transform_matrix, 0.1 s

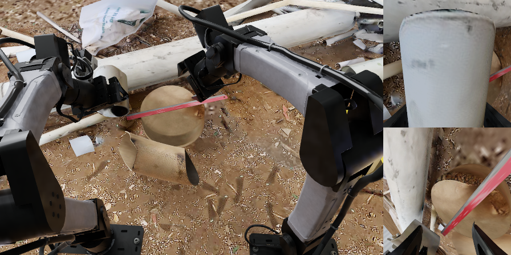R 363 39 150, 31 44 -84, -62 -57 -53, 61. L 308 234 135, 48 -33 -81, 13 -89 44, 82. Camera -125 2 699, 54 3 -84, 6 -100 0
right matrix: 0.717 -0.625 0.310 0.363 -0.690 -0.572 0.443 0.039 -0.099 -0.532 -0.841 0.150; gripper: 0.061
left matrix: 0.867 0.126 0.482 0.308 0.313 -0.891 -0.330 0.234 0.388 0.437 -0.811 0.135; gripper: 0.082

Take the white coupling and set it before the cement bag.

right matrix: 0.840 -0.444 0.312 0.363 -0.539 -0.612 0.579 0.036 -0.066 -0.655 -0.753 0.161; gripper: 0.065
left matrix: 0.891 -0.018 0.454 0.326 0.275 -0.774 -0.571 0.205 0.361 0.633 -0.684 0.154; gripper: 0.075
